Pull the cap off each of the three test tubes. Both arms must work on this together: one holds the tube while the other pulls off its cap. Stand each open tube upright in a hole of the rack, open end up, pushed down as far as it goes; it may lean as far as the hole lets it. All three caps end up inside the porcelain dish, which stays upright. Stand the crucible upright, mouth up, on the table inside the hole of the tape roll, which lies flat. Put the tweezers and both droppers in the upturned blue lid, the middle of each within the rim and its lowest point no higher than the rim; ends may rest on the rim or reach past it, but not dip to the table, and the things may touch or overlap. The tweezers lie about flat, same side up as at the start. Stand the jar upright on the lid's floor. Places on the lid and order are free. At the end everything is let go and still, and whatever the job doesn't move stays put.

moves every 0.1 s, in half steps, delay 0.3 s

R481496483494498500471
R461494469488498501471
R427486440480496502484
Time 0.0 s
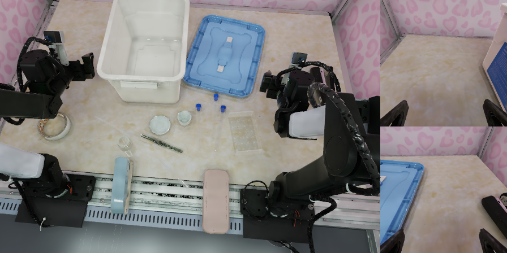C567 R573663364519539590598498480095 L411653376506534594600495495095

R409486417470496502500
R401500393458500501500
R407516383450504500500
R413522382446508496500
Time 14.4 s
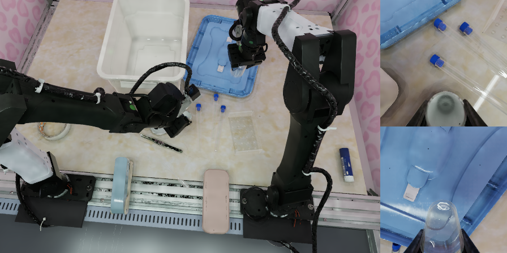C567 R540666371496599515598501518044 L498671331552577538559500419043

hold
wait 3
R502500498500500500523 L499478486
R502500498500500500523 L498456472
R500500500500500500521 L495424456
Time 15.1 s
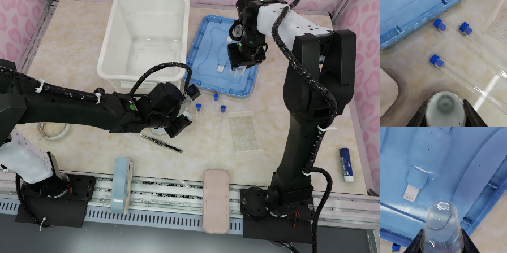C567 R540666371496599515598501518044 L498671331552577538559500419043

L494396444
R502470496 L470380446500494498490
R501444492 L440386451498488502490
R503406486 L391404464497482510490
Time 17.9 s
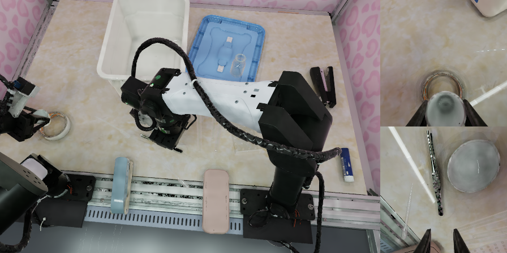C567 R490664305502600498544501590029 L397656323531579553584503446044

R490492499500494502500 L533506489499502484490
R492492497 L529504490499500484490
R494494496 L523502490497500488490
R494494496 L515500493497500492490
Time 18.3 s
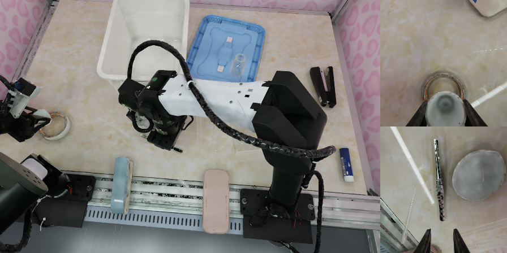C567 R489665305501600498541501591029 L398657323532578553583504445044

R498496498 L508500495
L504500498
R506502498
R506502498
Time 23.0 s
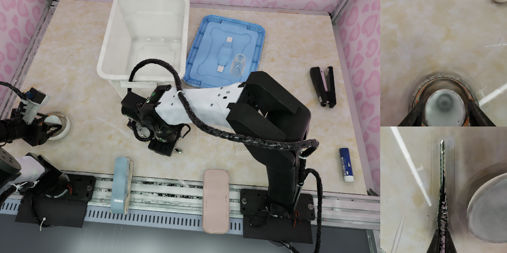C567 R487678305501600499536501593007 L396670324536577553584498446056

R504378500 L537400515497508492500
R535356505510514501494 L544428521495504488500
R572354502518526501494 L536444521495498488500
R620372499523542492494 L517464511495492490500
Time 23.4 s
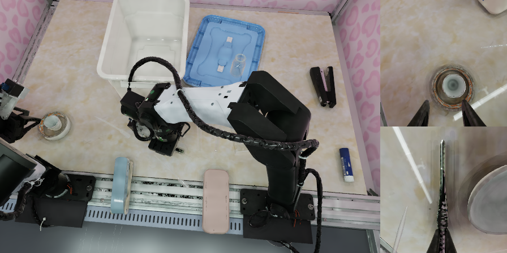C567 R488675305503600497536502593007 L392655323532577555584504445041

R646392501527552488494 L506476506498492494500
R658420514529560486494 L500484504500492496500
R655436528533564487494 L498484504
R635466556534566495494 L498484504
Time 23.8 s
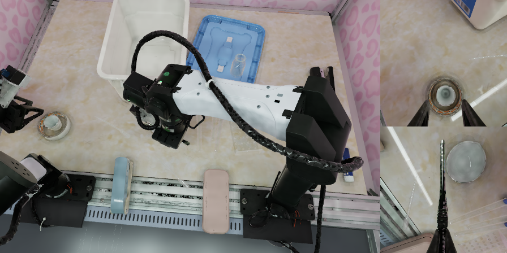C567 R495655304499600504545497589007 L397648325537577552582500443041

R616492577534564501494 L498486504
R583518608529564510494 L496486504
R549532633527562516494 L496490504
R514528651522562518494 L498494504
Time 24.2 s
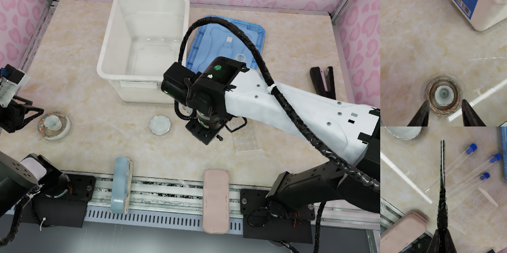C567 R517649308507599515569485571007 L397648325537577552583498445041

R494526659514560519494
R478514660508560519494
R469498663506562524494
R466492655500562522494
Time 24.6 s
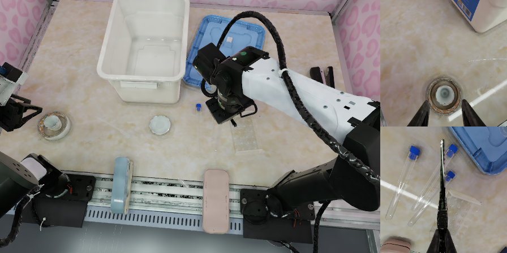C567 R527657324510598516588483544007 L397646326536577553584498445041

R471496643494564521494
R478498628485564517494
R481500616481564516494
R485506595481558514494
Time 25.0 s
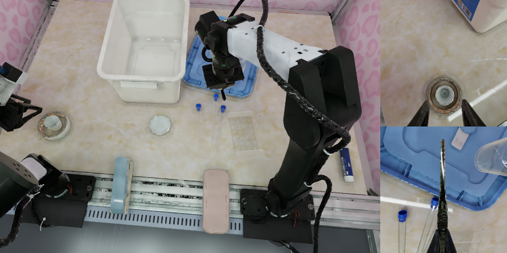C567 R522661351506599513598492515007 L397646326536577553584498445041

R490514575479552510494
R498528530482538505494
R502538502486524501494
R508536479488516499494
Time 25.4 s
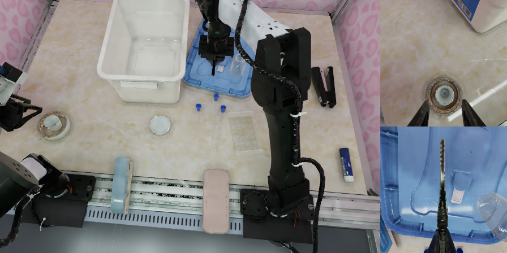C567 R517664375500600506599501487007 L397646326536577553584498445041

R503526490496510500494
R498520504502508502494
R499518508504506502494
R499504512506506502494
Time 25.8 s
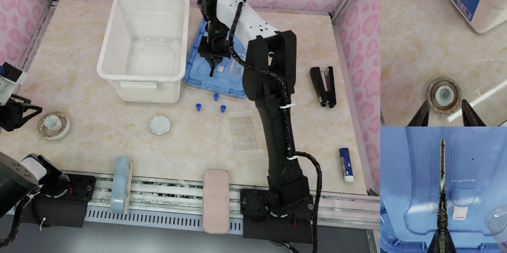C567 R518672377500600497597500476007 L397646326536577553584498445041

R499498510506506500494
R500496506504504500494
R502494506
R502494506504504500494
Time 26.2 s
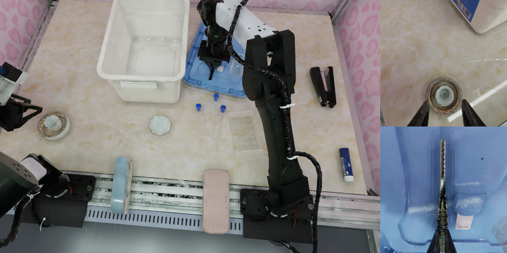C567 R518675377499600497597500475007 L397646326536577553584498445041

R502494506
R500494504
R500494504
R502494506504504500514
R502494506504504500514
R502494506504504500512
R498494506
R496494506
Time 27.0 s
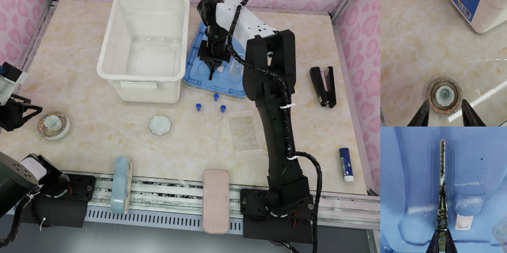C567 R518675377499600497597500475014 L397646326536576553584498445041

R496496506
R496494506
R496494506
R496466506
R496436504
R500408470504500502508
R503392434502496504508
R506402377498492506505
R503398357505488512500
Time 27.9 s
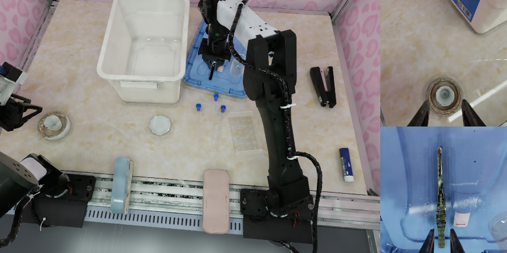C567 R518672377499600499597501474022 L397646326536576553584498445041

R494410350509480513500
R487424359513474515500
R475444364511464513500
R471458360507456511500
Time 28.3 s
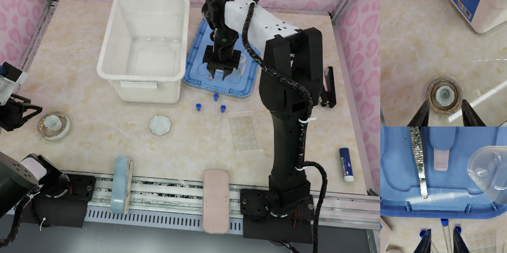C567 R521662356498600492598500478028 L397646326536576553584498445041

R465466356505446508500
R462472352504438506500
R456480351504432502500
R454488351502430502500
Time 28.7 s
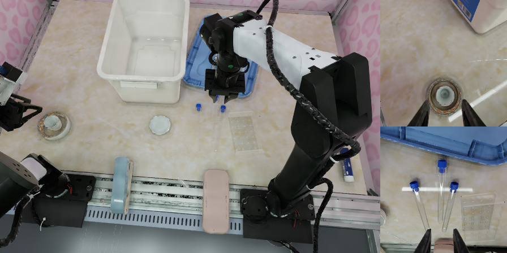C567 R519655330495600493600504496028 L397646326536576553584498445041

R447500358504432500500
R441512364504434500500
R433524387508444501500
R427532409512454503500
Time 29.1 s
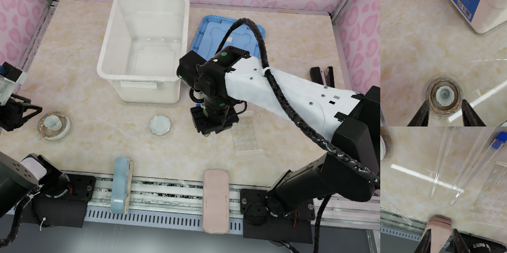C567 R513654304498600492594505534028 L397646326536576553584498445041

R431532439514468505500
R437534459514478503500
R452524480512488505500
R463514489512492505500
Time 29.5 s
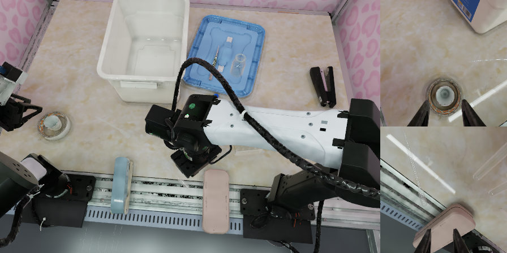C567 R504659283501600492576504565028 L397646326536576553584498445041

R478502500510498505500
R486498505508500501500
R494496506506502500500
R496494506506502500500
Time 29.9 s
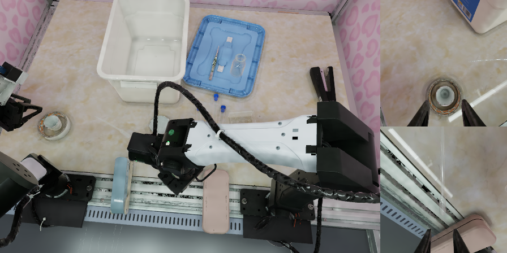C567 R497664277501600495569503572028 L397646326536576553584498445041

R496492506506502500500
R496492506506502502500
R494492506
R494492504
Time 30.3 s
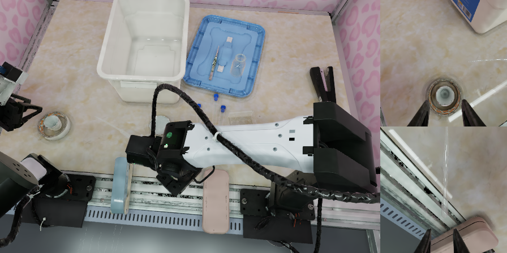C567 R497665277501600496569502573028 L397646326536576553584498445041

R494492502
R496492502
R498494500
hold
